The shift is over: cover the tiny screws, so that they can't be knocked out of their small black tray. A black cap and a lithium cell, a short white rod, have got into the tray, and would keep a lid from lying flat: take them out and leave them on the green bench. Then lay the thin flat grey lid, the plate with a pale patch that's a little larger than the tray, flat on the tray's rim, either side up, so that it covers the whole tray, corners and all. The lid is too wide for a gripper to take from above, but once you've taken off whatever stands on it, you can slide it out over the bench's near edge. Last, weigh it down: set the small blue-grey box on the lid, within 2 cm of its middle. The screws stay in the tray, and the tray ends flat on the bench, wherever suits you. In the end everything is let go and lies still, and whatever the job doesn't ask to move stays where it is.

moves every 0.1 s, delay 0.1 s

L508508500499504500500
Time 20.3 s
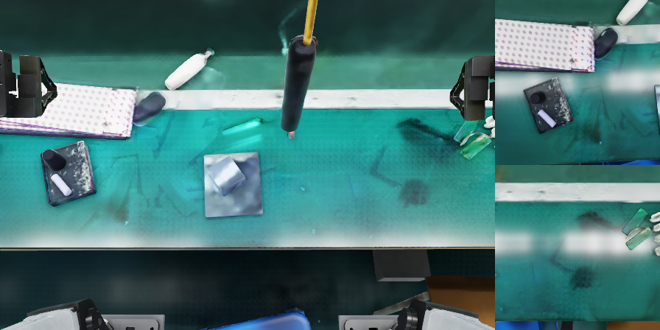C567 R571603315501589546600499500093 L428600316503588548600499497093

L516516500499508501500
L526526499498512501500
L530527499500515502500
L531524500501516503500
L530524502502516503494
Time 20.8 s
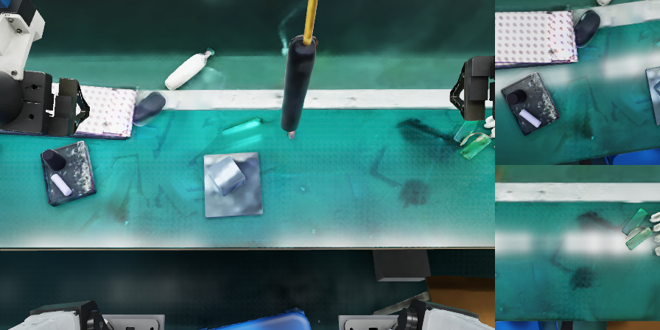C567 R571603315501589546600499500093 L436610315508590542599498485093

L530524503502516503494
L530526503502516502500
L520515503503511501500
L521515504503511501500
L524517503503512501500
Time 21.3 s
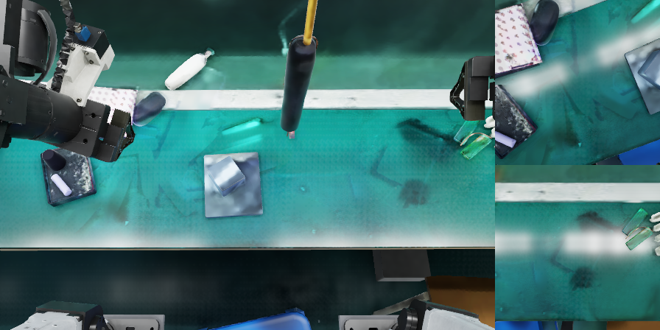C567 R571603315501589546600499500093 L447622315514592538594500466088

L531525501501515502500
L522517501501511501500
L521517503502511501495
L524521504501513501495
L530530502499516502500
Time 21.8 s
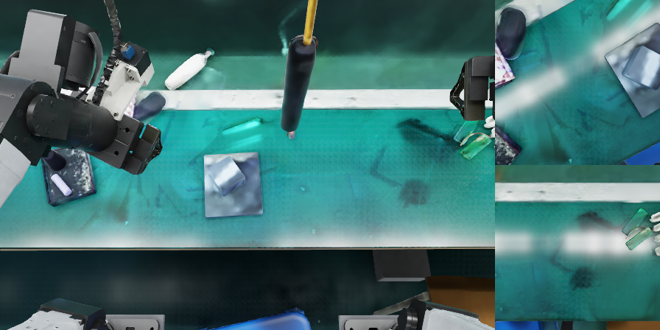C567 R571603315501589546600499500093 L457630315519592535588501452085

L523522502499512501500
L523521503500512501500
L525522503500513500500
L532530501499516501500
L524524501499512501500
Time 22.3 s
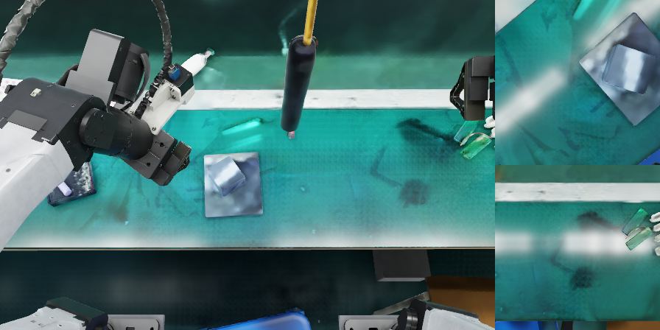C567 R571603315501589546600499500093 L467640315522593529578502437083

L523521501499512500495
L523518502500511499495
L524521501499512500500
L523521498498512500500
L518516499499509499500
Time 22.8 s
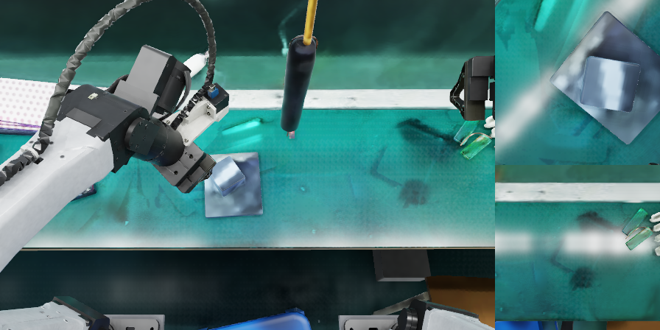C567 R571603315501589546600499500093 L475649315523594524568502427079

L515512498499508499500
L514511498499507499500
L513510497498507499500
L511510497498506499500
L510509496497505499500
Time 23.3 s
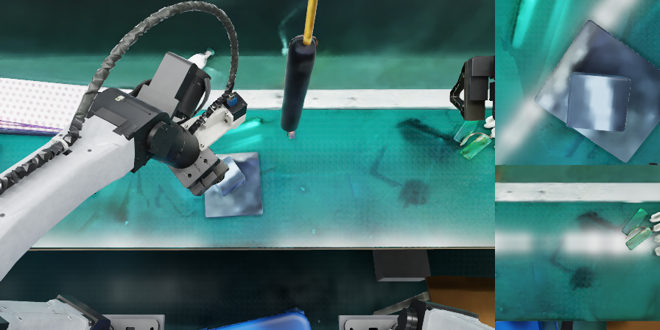C567 R571603315501589546600499500093 L480653316524594522562503422079

L510509496497505499500
L510509495497505499500
L508507496498505499500
L506504496498504498500
L504503496498503498500
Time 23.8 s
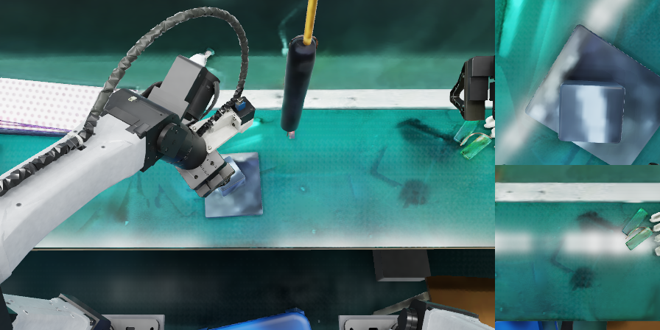C567 R571603315501589546600499500093 L482656316525595521559502420079

L503503495498502499500
L502503495498502499500
L502504495498502499500
L502503495
L502502497
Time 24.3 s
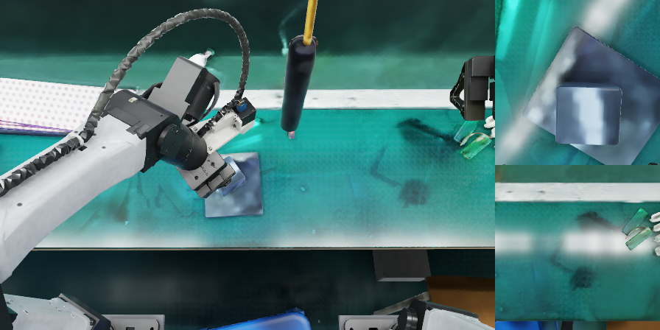C567 R571603315501589546600499500093 L483656316526594520558501419079

L501501498
L501501499
hold
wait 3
L504511502
L508522503499501500500
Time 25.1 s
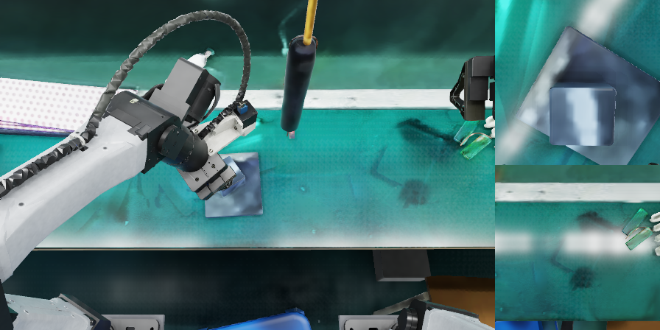C567 R571603315501589546600499500093 L484657315527594519557500418079

L508521503
L506520504
L505515505
L504516504502500499500
L504515503
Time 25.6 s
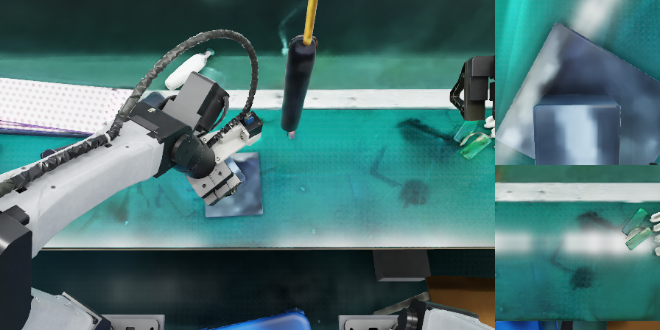C567 R571603315501589546600499500093 L485666315526595516556499417079

L504512504
L503507504
L502506504
L502507504
L502508504
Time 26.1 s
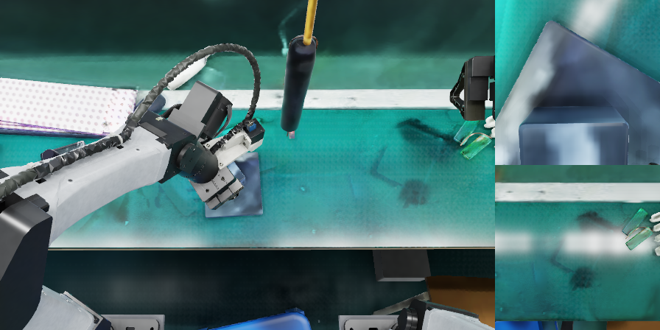C567 R571603315501589546600499500093 L486670315527595517555499417079

L501509503
L501506503
L501503502
L501501502
hold
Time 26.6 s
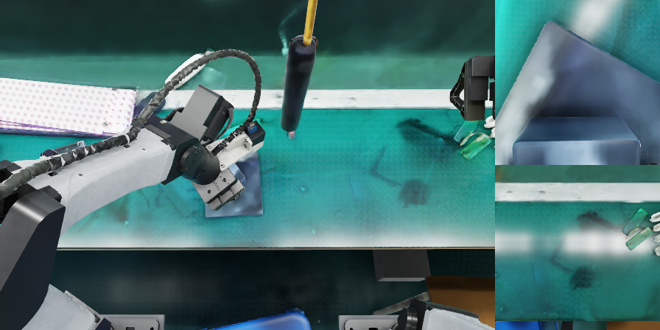C567 R571603315501589546600499500093 L487673316527595517555499417079

hold
L499501501500499500460
L499501500500499500460
L499501500500499500460
L499500500500499500460
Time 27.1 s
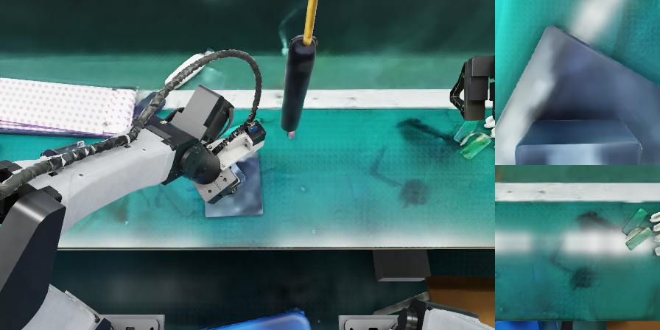C567 R571603315501589546600499500093 L487673316527595517555500417054

L499500500500499500460
L499500500500499500460
hold
hold
hold
hold
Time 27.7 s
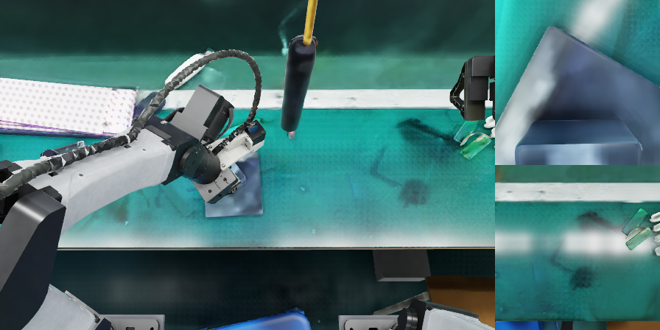C567 R571603315501589546600499500093 L487673316527595518555500417054

L499490500
L499480500
L485475496
L473470493
L473472495
L467482492
L465492488500504500490
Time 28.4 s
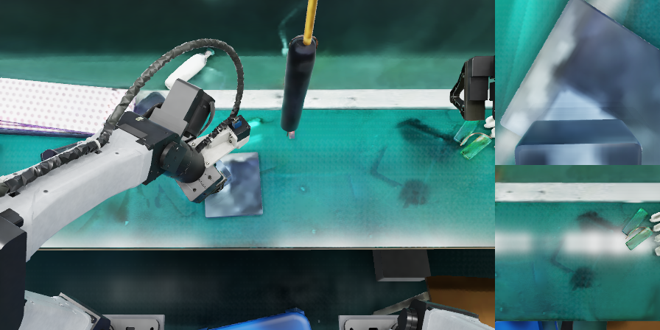C567 R571603315501589546600499500093 L480667315526595518558500419054

L461497485500504500490
L461495487501505499490
L465493489502506498490
L471493491503506498490
L478493493503506498490
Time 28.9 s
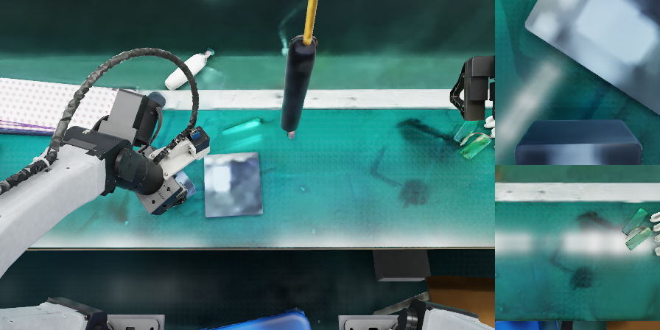C567 R571603315501589546600499500093 L463669309524596517560499420054

L488499494502506498490
L494503496502506498490
L498505497502505498490
L499504501503504497490
L500501505504503497490
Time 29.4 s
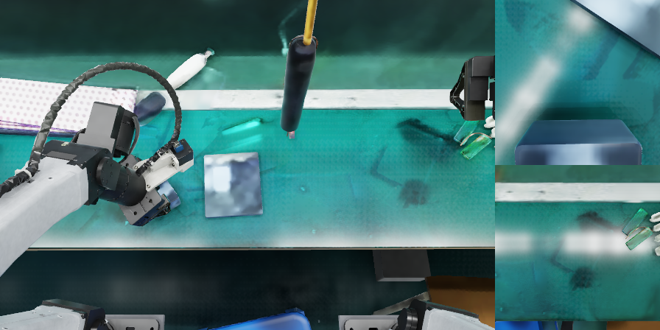C567 R571603315501589546600499500093 L457672305525596515558498418054

L502501507504503497490
L503502507503503498490
L504503507503503498490
L503503506503503498490
L503501505502503498490
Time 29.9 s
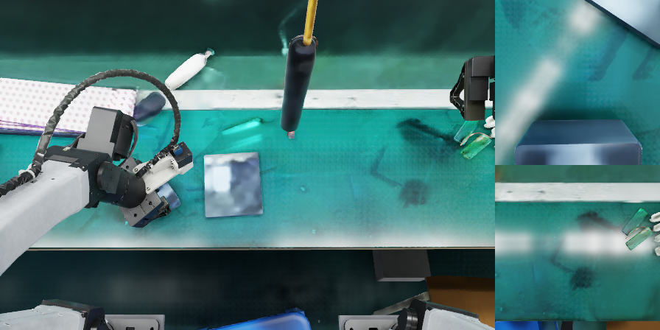C567 R571603315501589546600499500093 L457674306525595516557499418054

L503500503501502498490
L502500501
hold
hold
R492505494499497499500 L501500500500502499523
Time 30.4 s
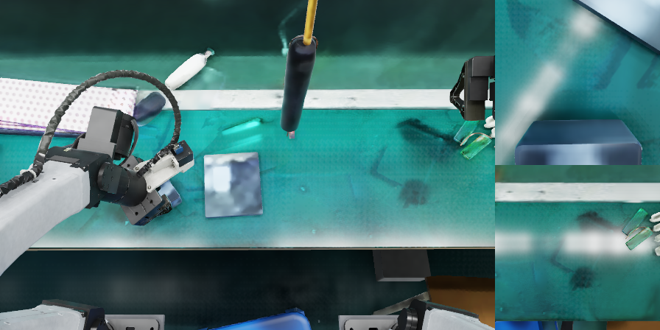C567 R571603315501589546600499500093 L457674307526595518557500418054

R483510488497495499500 L501500500500502499523
R473515481496492498500 L501492501500502499521
R469515478497491497500 L501482503
R468516475497492497500 L501473505
R481510484498496498500 L502474506
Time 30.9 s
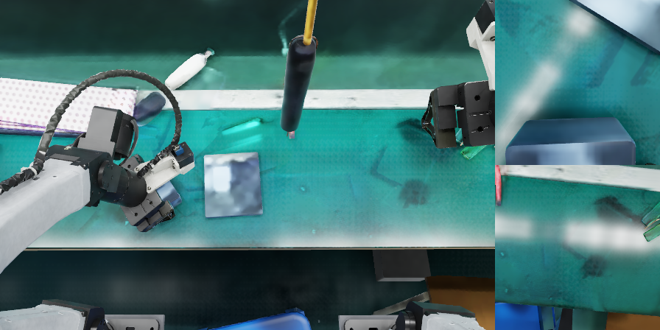C567 R562609308498591541599497511093 L458674307527595516555498417076

R481511486498496498500 L497470506501496500500
R478515486496495498500 L491469503499493501500
R469520481495493497500 L487463504498489501500
R479512487497496498500 L489470503499490501500
R480512490498497498500 L487480501497488501500
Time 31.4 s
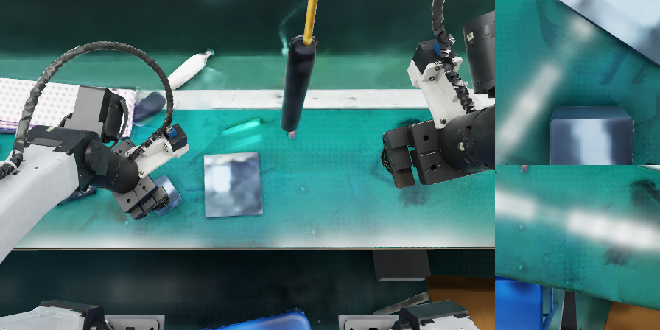C567 R550615301495594535597496525093 L456664310527595518559498419076

R477514491498497498500 L483488499495485502500
R468520488496494497500 L479489503495482503500
R477513492498496498500 L483490505497485503500
R478513497498498498495 L483492506497485503493
R475516499498497498495 L481494505496484503493
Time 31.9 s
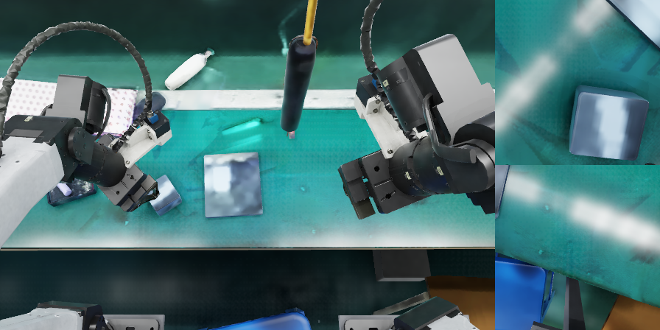C567 R540622295495595530593494535092 L451661311524595517570495429075

R466522498496494497500 L477493507496481503500
R475517500497496498500 L482493506497485503500
R475516503498497498500 L482492506497485503500
R473517505498496498500 L481492506497484504500
R464522504496493498500 L477492507496481504500
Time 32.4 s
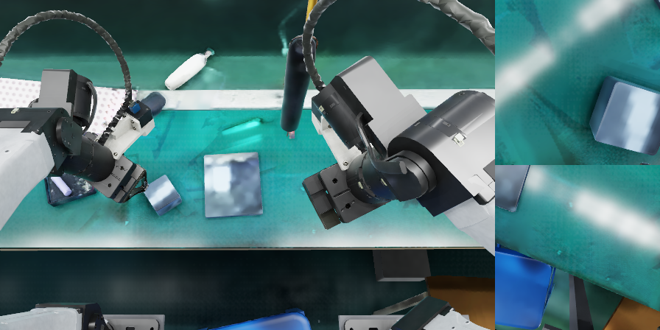C567 R529628294495597524590493544089 L446661312521596517581492442070

R474517504497496498500 L482493505497485504500
R474517507498495499500 L481493505497484504494
R471517509497494499500 L480493504496483504494
R464522511496491498500 L476493506496481504500
R471516509497493499500 L481493505497485503500
